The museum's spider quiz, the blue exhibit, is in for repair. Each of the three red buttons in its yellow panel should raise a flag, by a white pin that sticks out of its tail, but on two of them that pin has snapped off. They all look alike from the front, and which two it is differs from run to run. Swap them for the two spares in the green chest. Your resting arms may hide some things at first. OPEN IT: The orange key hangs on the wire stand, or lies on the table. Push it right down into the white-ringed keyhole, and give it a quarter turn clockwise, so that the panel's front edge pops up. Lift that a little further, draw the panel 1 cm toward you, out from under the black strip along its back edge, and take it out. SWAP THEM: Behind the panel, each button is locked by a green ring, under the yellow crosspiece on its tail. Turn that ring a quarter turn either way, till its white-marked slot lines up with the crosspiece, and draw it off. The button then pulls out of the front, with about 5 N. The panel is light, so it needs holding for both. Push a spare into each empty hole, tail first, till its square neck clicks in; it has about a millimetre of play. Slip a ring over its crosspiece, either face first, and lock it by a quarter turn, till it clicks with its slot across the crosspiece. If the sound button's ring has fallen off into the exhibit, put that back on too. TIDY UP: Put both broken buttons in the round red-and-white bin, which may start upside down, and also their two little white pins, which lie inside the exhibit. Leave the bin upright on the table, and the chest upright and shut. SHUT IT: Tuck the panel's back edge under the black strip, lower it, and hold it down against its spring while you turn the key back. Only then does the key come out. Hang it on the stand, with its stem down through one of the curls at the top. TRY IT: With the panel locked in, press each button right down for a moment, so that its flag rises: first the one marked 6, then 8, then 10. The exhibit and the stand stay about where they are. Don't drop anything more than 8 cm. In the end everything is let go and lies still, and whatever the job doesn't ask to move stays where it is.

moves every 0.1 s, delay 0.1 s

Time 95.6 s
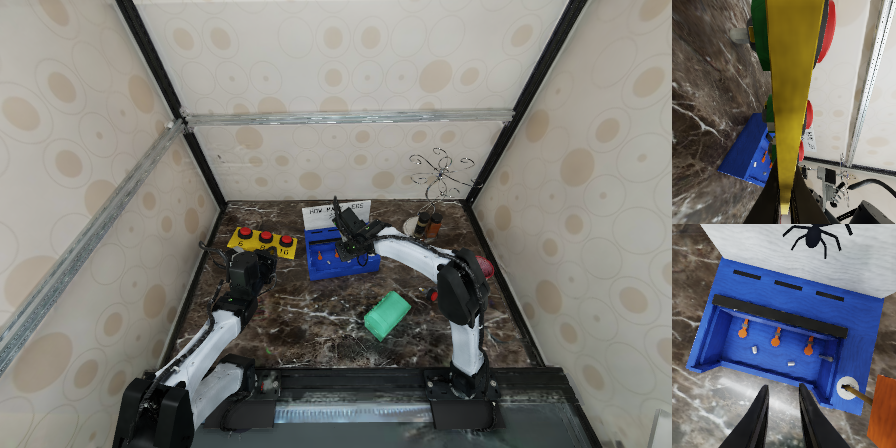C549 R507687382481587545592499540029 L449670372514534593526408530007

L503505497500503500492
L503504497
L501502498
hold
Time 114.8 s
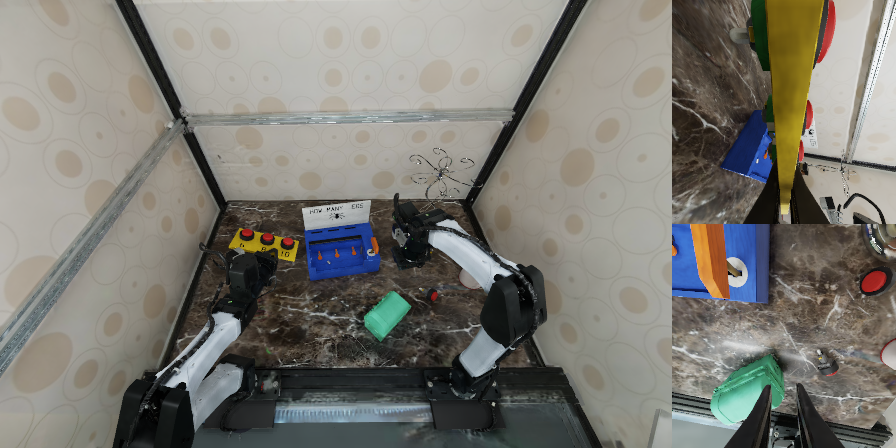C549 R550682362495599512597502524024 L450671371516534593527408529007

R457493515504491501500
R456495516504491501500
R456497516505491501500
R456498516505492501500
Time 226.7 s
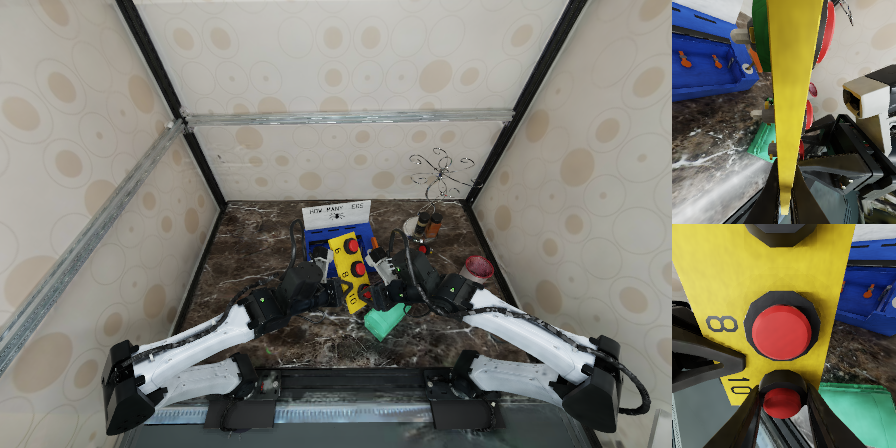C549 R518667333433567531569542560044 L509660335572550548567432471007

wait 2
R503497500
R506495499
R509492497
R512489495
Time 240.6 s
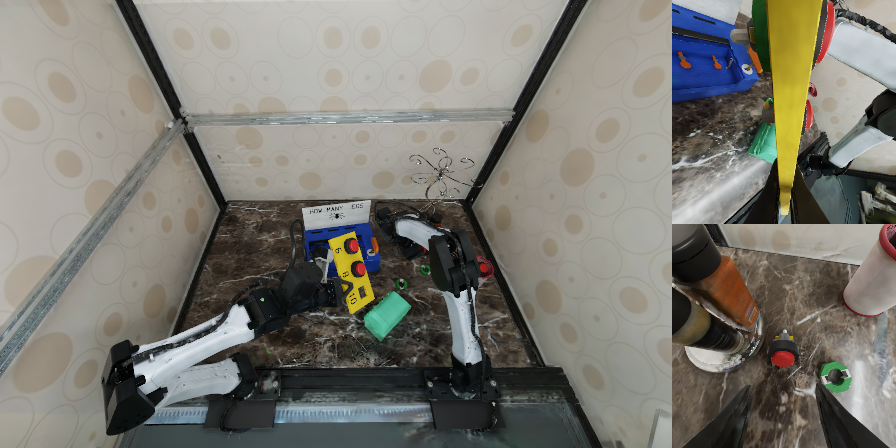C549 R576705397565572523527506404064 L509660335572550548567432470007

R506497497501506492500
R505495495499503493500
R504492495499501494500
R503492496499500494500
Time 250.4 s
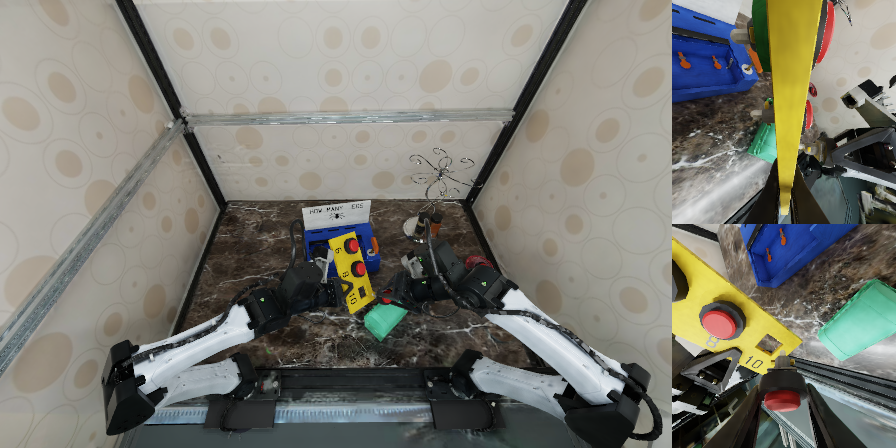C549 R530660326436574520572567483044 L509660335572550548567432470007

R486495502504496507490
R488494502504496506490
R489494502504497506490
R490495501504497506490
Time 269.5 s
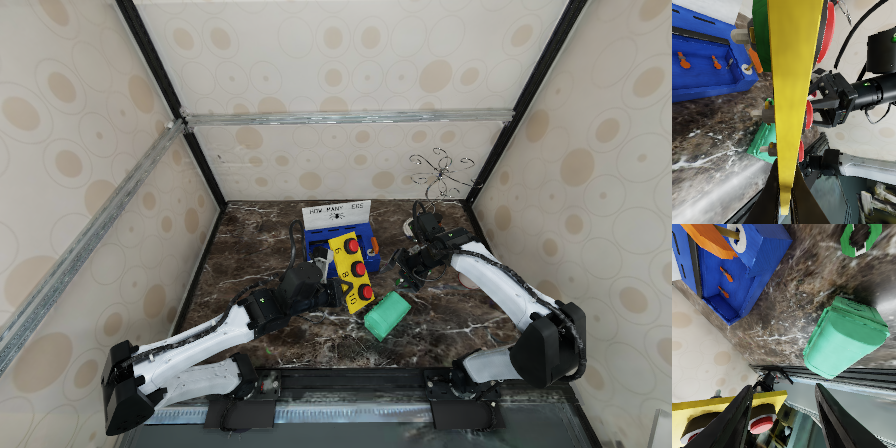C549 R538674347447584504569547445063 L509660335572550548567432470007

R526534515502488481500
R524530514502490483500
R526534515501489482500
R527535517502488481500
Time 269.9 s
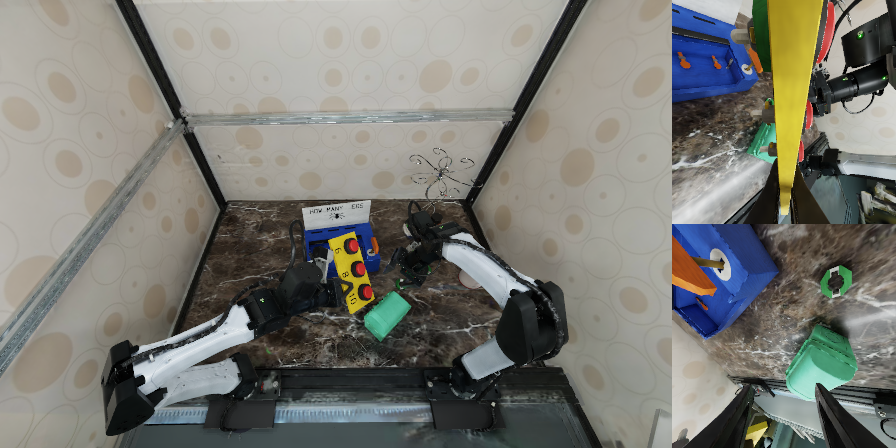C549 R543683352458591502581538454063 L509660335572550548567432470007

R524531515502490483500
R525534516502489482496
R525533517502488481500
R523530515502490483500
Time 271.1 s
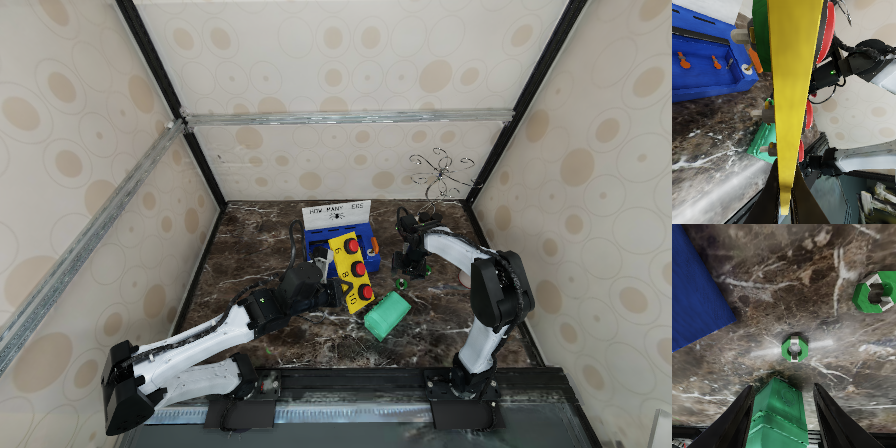C549 R555702364490599503597510478059 L509660335572550548567432470007

R509515501499496491500
R509515501499496491500
R509514500499496491500
R508513498498497492500
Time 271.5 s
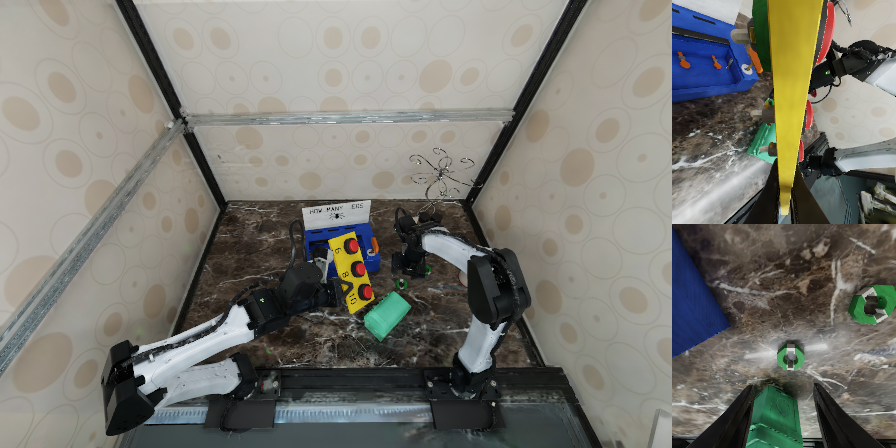C549 R556704366494600504598506482059 L509660335572550548567432470007

R507511497497498493500
R506509495497499494500
R506508495497500495500
R506507495497500495500
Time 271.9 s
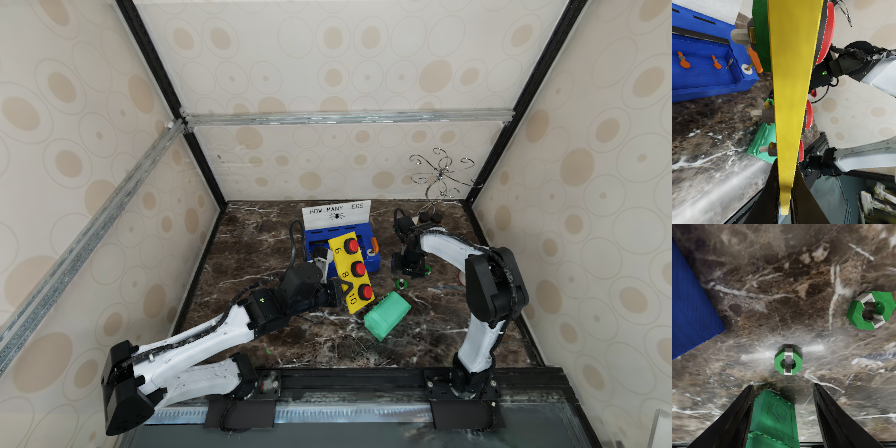C549 R556705366497600504599504484059 L509660335572550548567432470007

R506507495497500495500
R505507495497500496500
R504505495498500497500
R503502495
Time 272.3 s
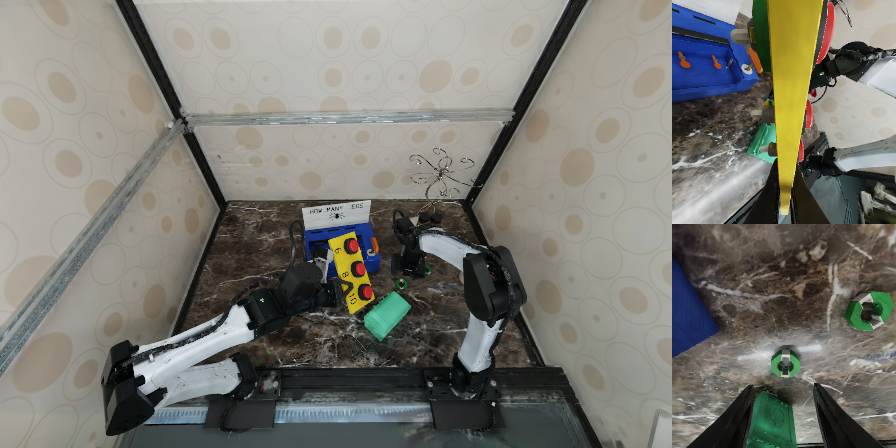C549 R557707366499600504599501484059 L509660335572550548567432470007

R502501496
R501501496
R501501496
R501501497
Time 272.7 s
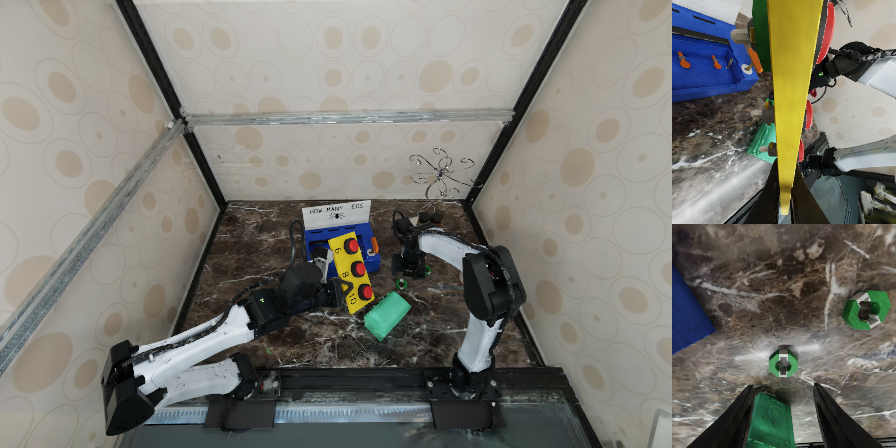C549 R558707366501600503599500485059 L509660335572550548567432470007

R500501498
R500501498
R500501498
hold
hold
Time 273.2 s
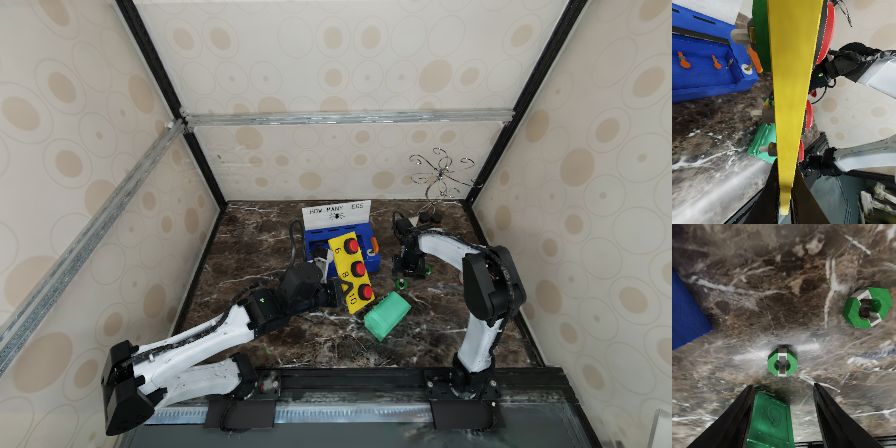C549 R558707365501600502599499485059 L509660335572550548567432470007

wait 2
R499506501
R499512501
R499517502500501501500
R498518505
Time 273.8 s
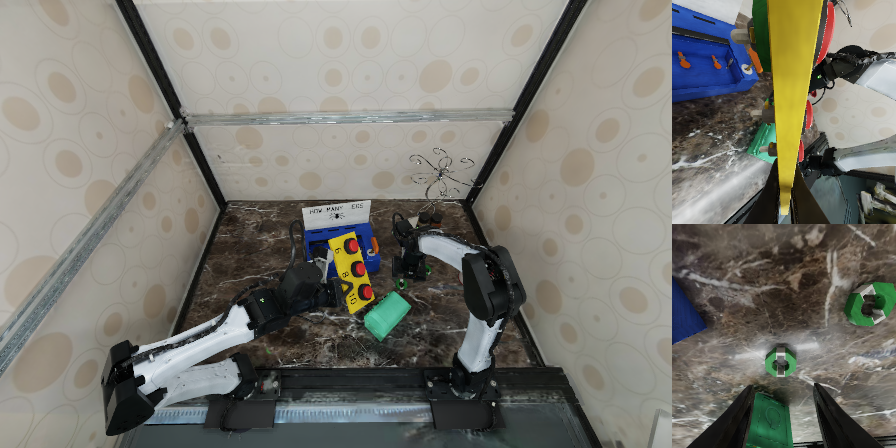C549 R558708364501600501599499485059 L509660335572550548567432470007

R497517507
R497514507
R497511506
R498510506
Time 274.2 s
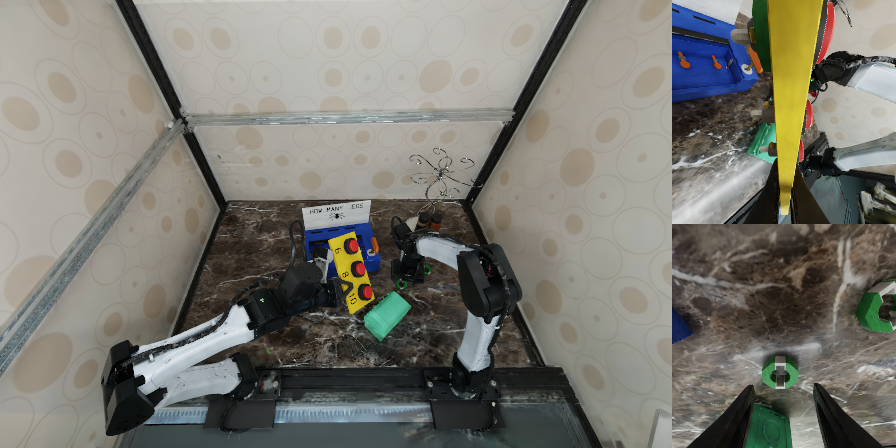C549 R558713364502600501599499485059 L509660335572550548567432470007

R498511505
R498512505
R498511504501502501500
R498508504
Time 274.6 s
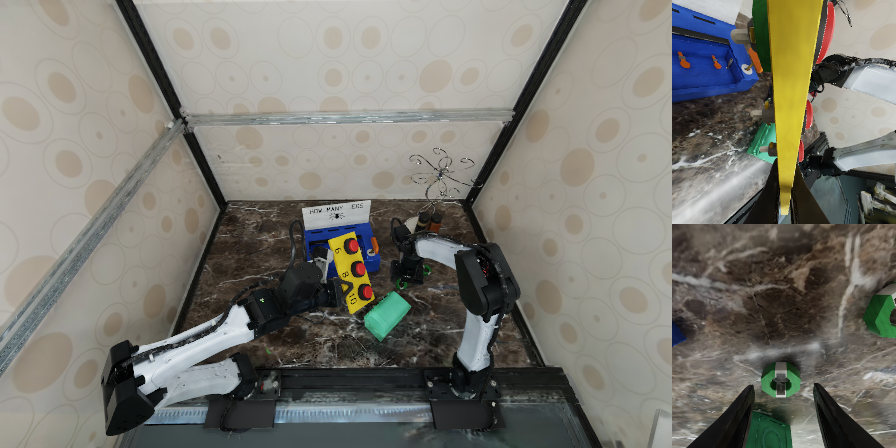C549 R558715365501600501599499484059 L509660335572550548567432470007

R498505504
R498504504
R498504504
R498504503
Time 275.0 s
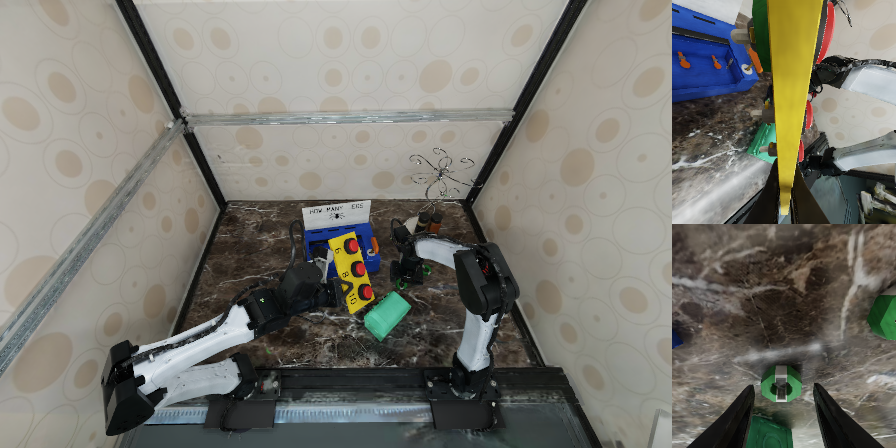C549 R558716365501600502599499484059 L509660335572550548567432470007

R499503502
R499502502
hold
hold
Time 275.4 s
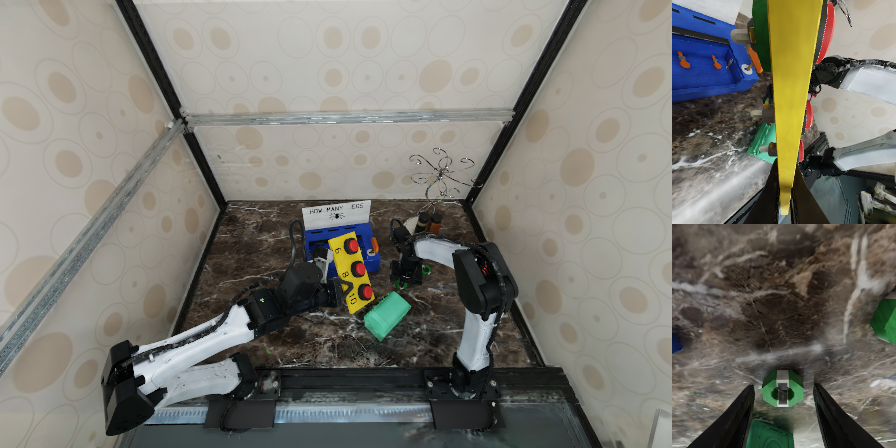C549 R558717366501600502599499483059 L509660335572550548567432470007

hold
R500499500500500500467
R500499500500500500467
R500499500500500500482
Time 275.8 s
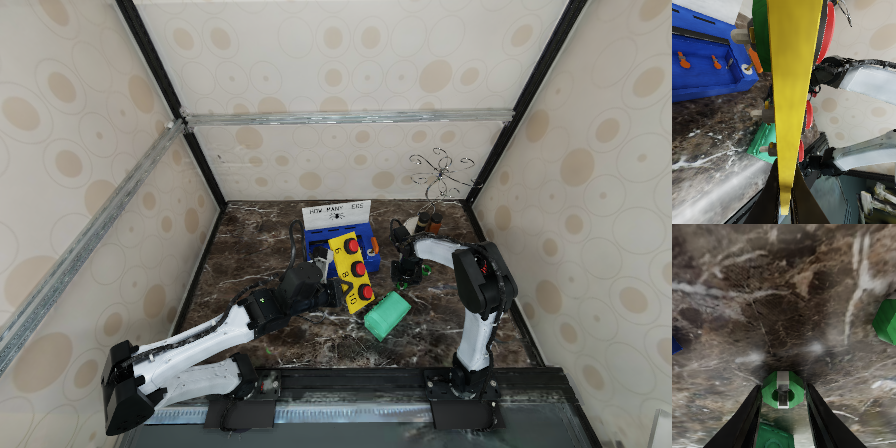C549 R558717366501600502599499483041 L509660335572550548567432470007

R500499500500500500487
R500499500500500500487
R500499500500500500487
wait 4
L498501502503502503492
L497503503507504505492
L496505504512507509492
L494507504516509512492
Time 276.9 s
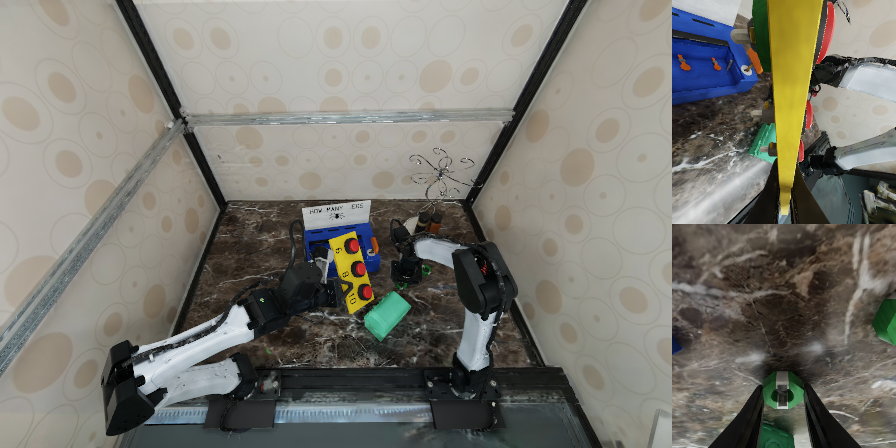C549 R558717366501600502599499483039 L509660335572550548567434467007

L493510504518511514492
L492512504519513515492
L491515503520513516492
L491517502520514517492
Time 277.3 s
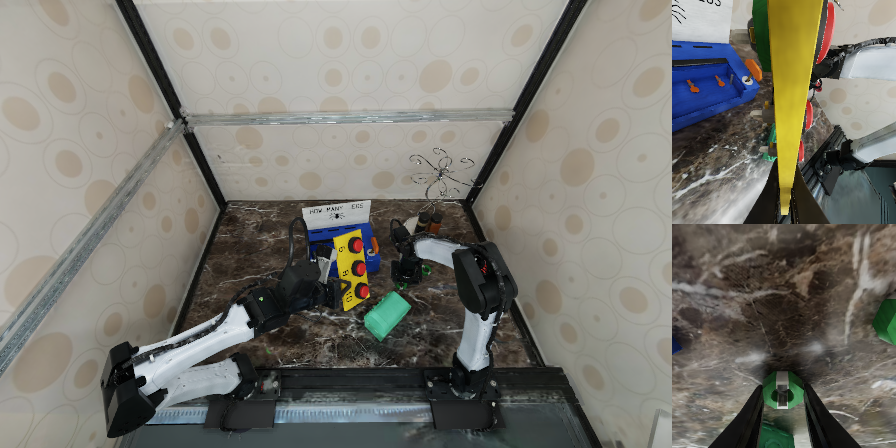C549 R558717366501600502599499483039 L507661336571550549570449451007

L492516501521514516492
L491514502521515516492
L490514503521514515492
L490513503521515515492
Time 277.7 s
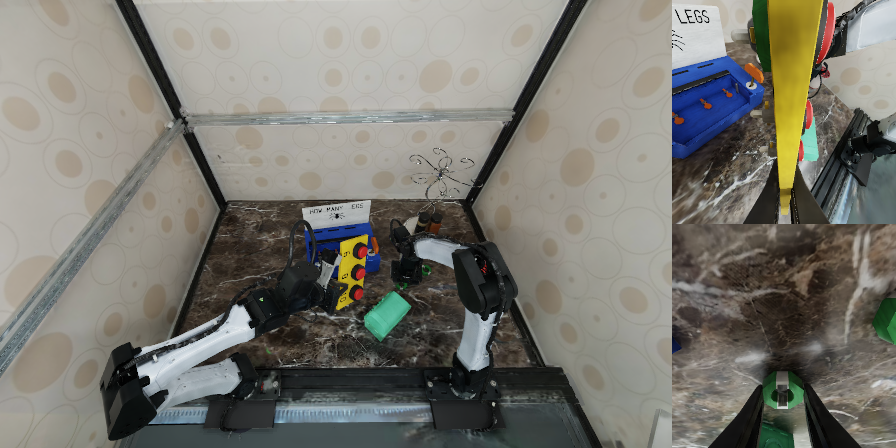C549 R558717366501600502599499483039 L505665337570552549569470434007

L491513502521515515492
L491512502522515515492
L491513502522515514492
L491513502521515514492
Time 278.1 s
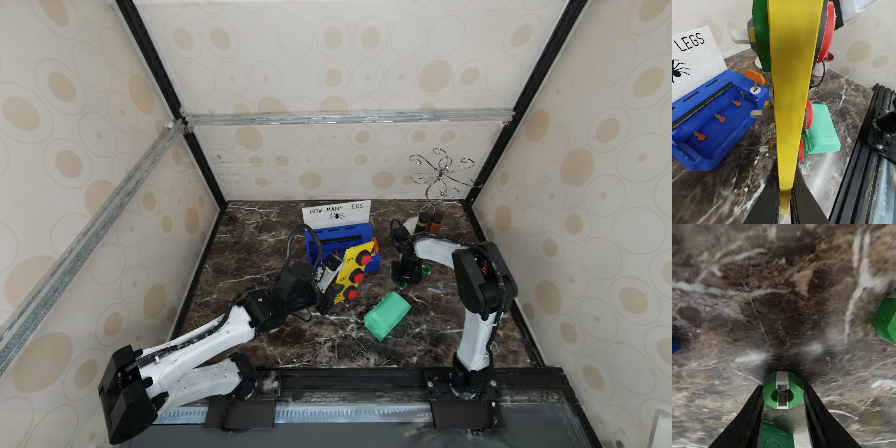C549 R558717366501600502599499483039 L503669338569553550562493422007

L491513503521515514492
L491512503521515514492
L491513502521515514492
L491513502521515514492
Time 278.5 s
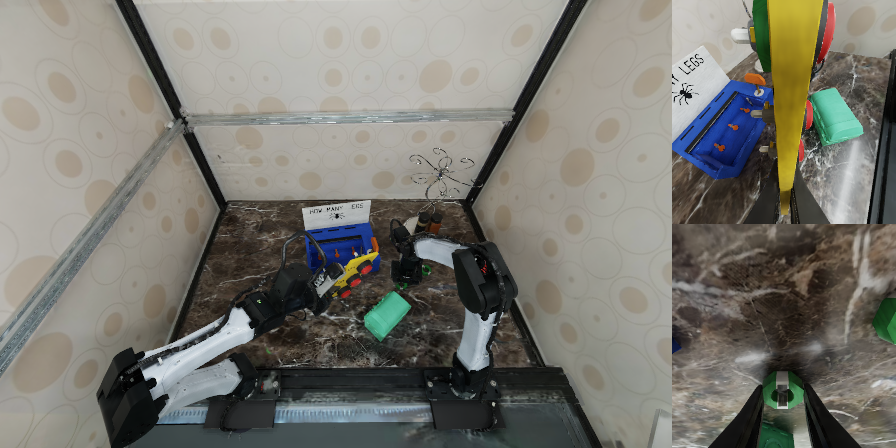C549 R558717366501600502599499483039 L500672340568554551550517415007

L492513501521515514492
L492513502521515514492
L492512501521516514492
L492512502521516514492
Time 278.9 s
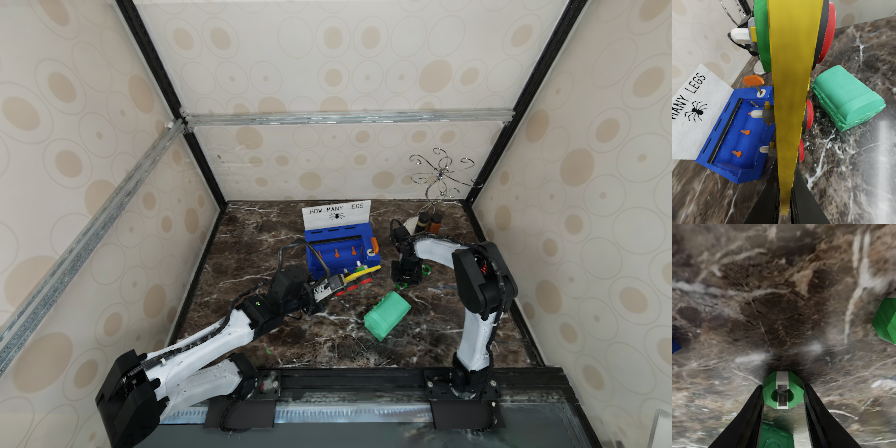C549 R558717366501600502599499483039 L497676341567554552535539415007

L492512501521516514492
L492512501520516514492
L492513500520515514492
L493512500520515514492
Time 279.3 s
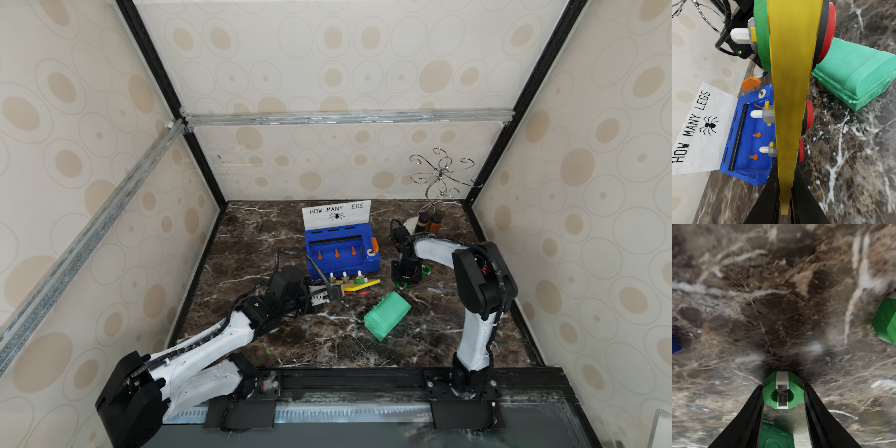C549 R558717366501600502599499483039 L495679343566553553519556419007

R498490500500499501490 L493513499520516514492
R497479499 L493512500520516514492
R491467496500495504490 L494511500519515513492
R485459493500492506490 L495511499517514512492
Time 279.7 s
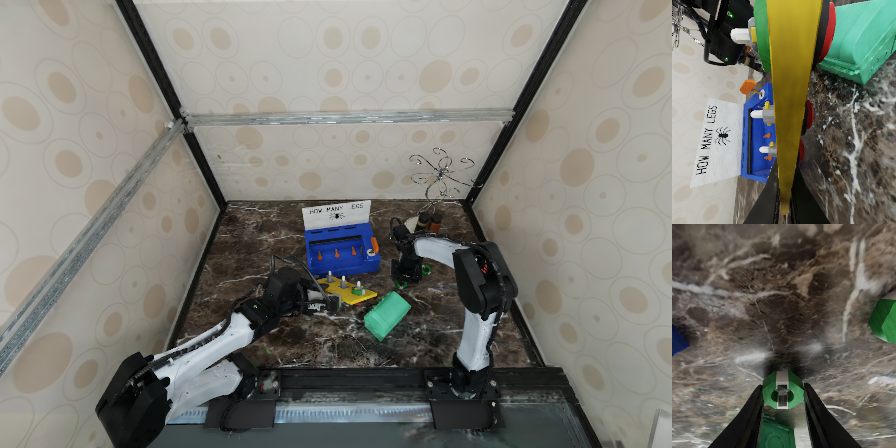C549 R557716366501600501599500483039 L492682344566553554499572431007

R484460491500491507490 L496510498514512510492
R479463487498488508490 L496511498512511509492
R477466484497486508490 L496511497512511509492
R473465482497484509490 L496513497512511510492
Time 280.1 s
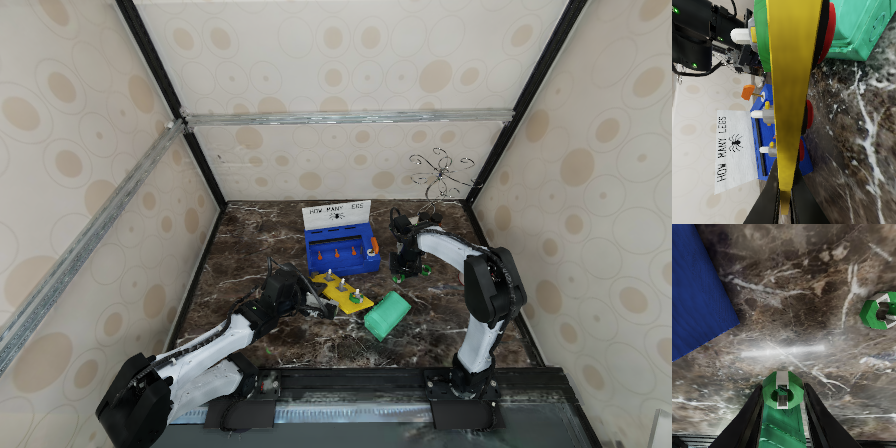C549 R552703366494600503599507490039 L491684345566551555482582445007

R480474485498488507490 L497512496508508507492
R478474485499488508490 L497512496507508507492
R475474484498487509490 L496512497508509508492
R468471484499485510490 L496513497509509509492
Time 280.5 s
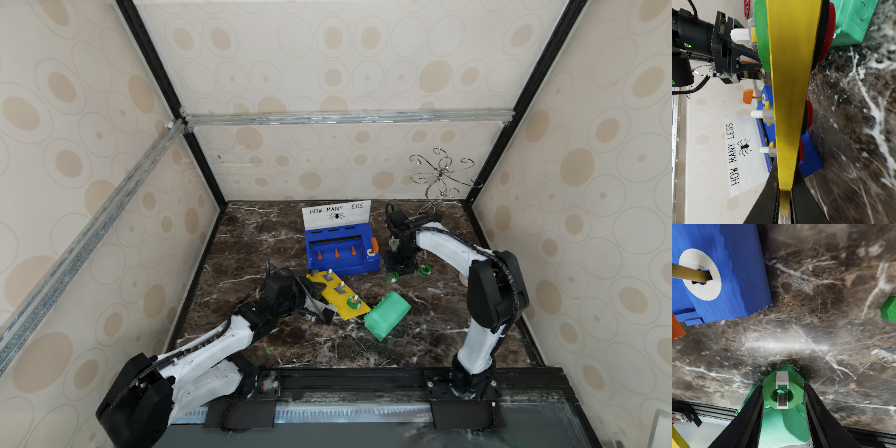C549 R545695362486599500599514501039 L490685346566550556472586457007

R462470483499484512490 L496517496509510510492
R460474481499484513490 L496520495509510510492
R464478481499485512490 L496520496508509509492
R462486481499484513490 L497527496507508507492
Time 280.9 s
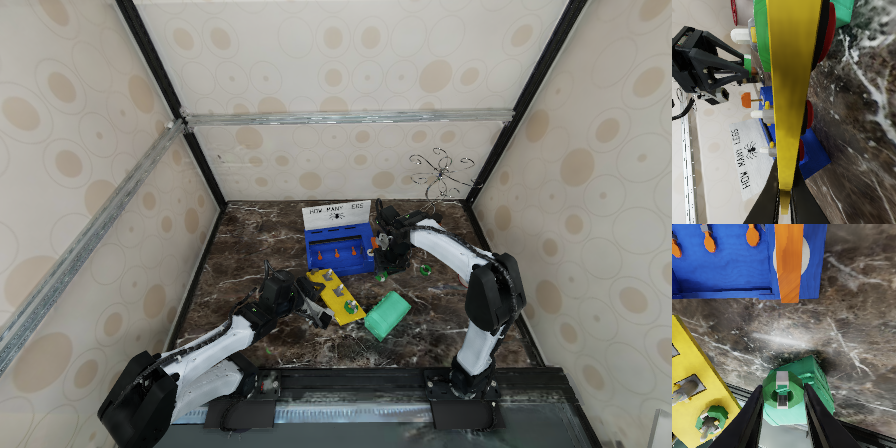C549 R533687358476597497596524514039 L489687346566550556461587468007

R459492481499484513490 L499532496505507504492
R461496484500485513490 L499533496503505503492
R460505486500485513490 L499529496502504501492
R459514489501485513490 L501521498503503498492
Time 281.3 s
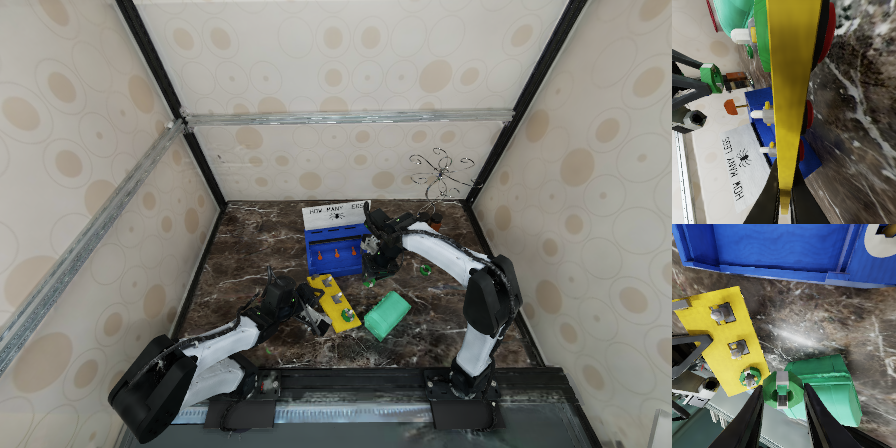C549 R524685352469595491591533525039 L488696346565553555454585473007

R460522489500486513490 L501520498503502497492
R471523492499489509490 L501514497502502498492
R477525493499492507490 L501509497501502498492
R481523496500493506490 L501505497501502497492
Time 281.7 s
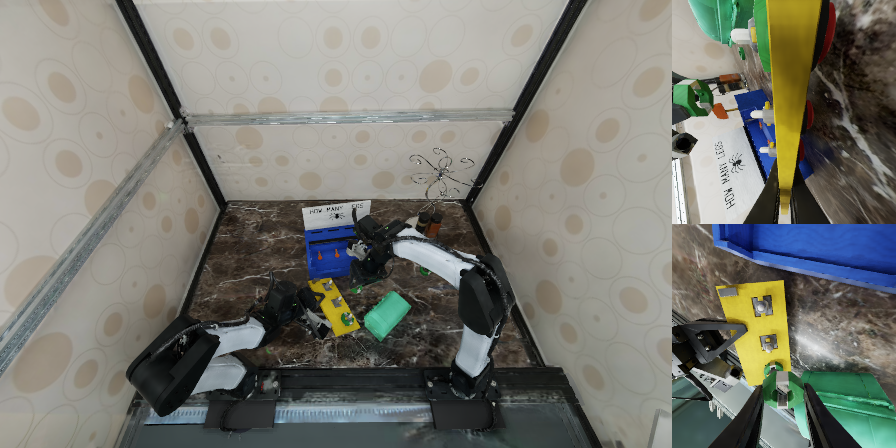C549 R513688348461591487584542535039 L488704346565553555453584475007

R482524494500493506490 L500509495
R483524494500494505490 L498513493
R485522495500494504490 L497513492
R488518496500495504490 L497511493
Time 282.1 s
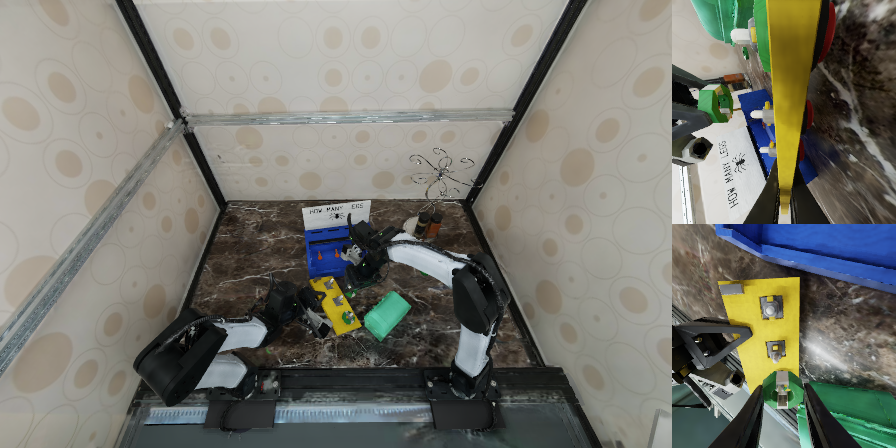C549 R509693347457589485580545539039 L489704347566550556454586478007

R490517497500496503490 L498510493
R492517496499497503490 L498511492
R492518495499497502490 L497513492
R492519494499497502490 L497514491497501500492
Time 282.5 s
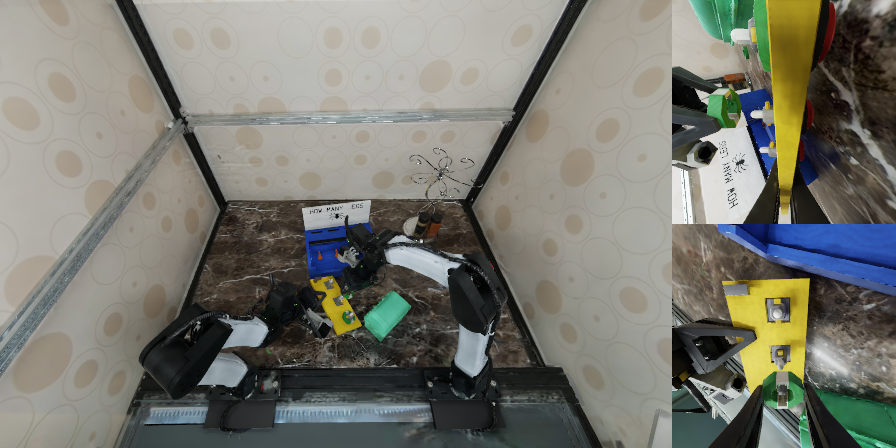C549 R507694347456589485579546541039 L489704347567549556455587478007

R493519495499497501490 L497513491497501500492
R494516496 L497511491
R496513497 L497509491
R497511497 L497509491497501500492
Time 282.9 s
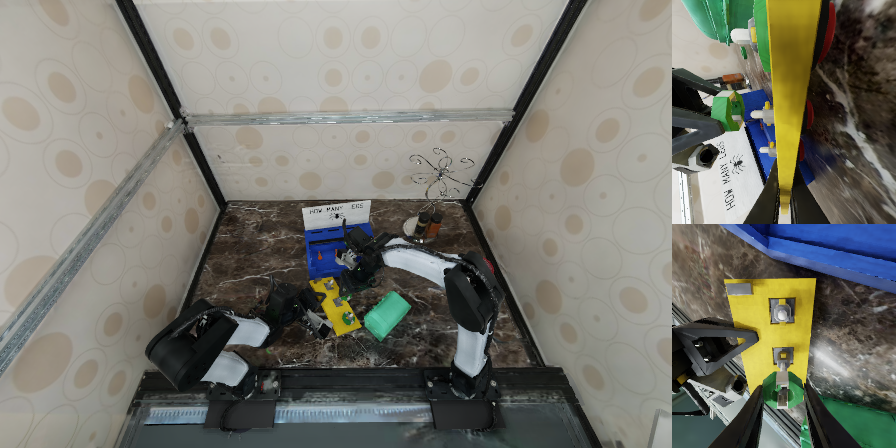C549 R505697346456588485578546542039 L489706347567549556455587479007

R498511496 L497510491497501501492
R498511496 L497510491496501501492
R498511496 L497509492496501501492
R498509496 L498505494
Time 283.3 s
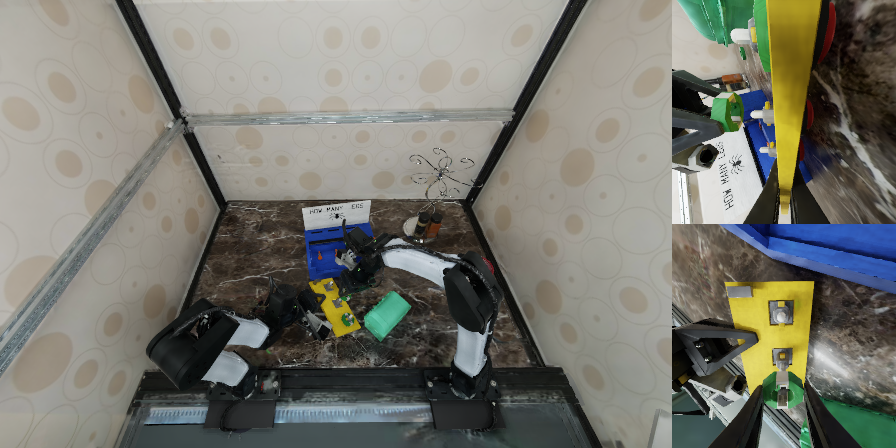C549 R505698346456588485578547542039 L488707346567549556455586478007

R498506498 L499504496
R499502499 L499503497
L500502499
L499502499
